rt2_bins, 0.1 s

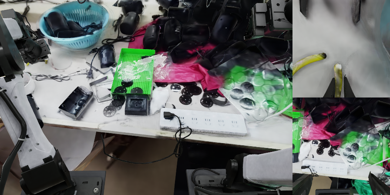R 275 -281 301, 46 -2 -89, -2 -100 1, 92. L 518 437 16, 48 6 -87, 40 -90 17, 12. Camera -91 9 565, 59 -1 -81, -1 -100 0

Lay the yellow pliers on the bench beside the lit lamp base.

0 128 128 128 128 128 128 0 128 130 134 129 125 128 255
